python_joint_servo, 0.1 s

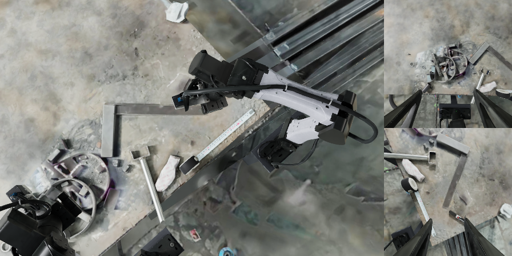R joints 27 82 81 -67 -11 -41, 268 -126 212, 25 35 -90, 93 -36 12, 54. L joints 13 78 99 -84 6 12, 280 348 305, 48 1 -88, 0 -100 -1, 92. Camera 91 57 1210, 13 -12 -99, -66 -76 0
right.servo_j([0.466, 1.428, 1.411, -1.167, -0.196, -0.716])
right.gripper.move(0.054)
left.servo_j([0.222, 1.358, 1.731, -1.459, 0.102, 0.210])
left.gripper.move(0.092)

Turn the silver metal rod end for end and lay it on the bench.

right.servo_j([0.553, 1.517, 1.426, -1.126, -0.251, -0.877])
